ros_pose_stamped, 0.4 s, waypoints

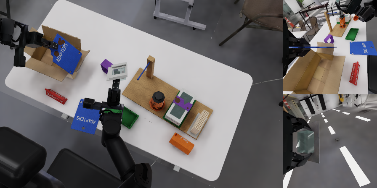R 498 -26 306, 69 19 70, -60 -40 70, 68. L 501 308 250, 40 -49 -77, -19 78 -60, 4. Camera 188 -314 1340, 27 15 -95, 49 -87 0
right_pose: {position: {x: 0.4981, y: -0.0260, z: 0.3063}, orientation: {x: 0.271, y: 0.280, z: 0.791, w: 0.472}}
right_gripper: {position: 0.0682}
left_pose: {position: {x: 0.5012, y: 0.3080, z: 0.2499}, orientation: {x: -0.158, y: 0.927, z: -0.295, w: 0.168}}
left_gripper: {position: 0.0041}

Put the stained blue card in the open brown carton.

right_pose: {position: {x: 0.4980, y: -0.0259, z: 0.3065}, orientation: {x: 0.271, y: 0.279, z: 0.791, w: 0.472}}
right_gripper: {position: 0.0278}
left_pose: {position: {x: 0.5218, y: 0.3306, z: 0.2161}, orientation: {x: -0.097, y: 0.949, z: -0.236, w: 0.184}}
left_gripper: {position: 0.0000}
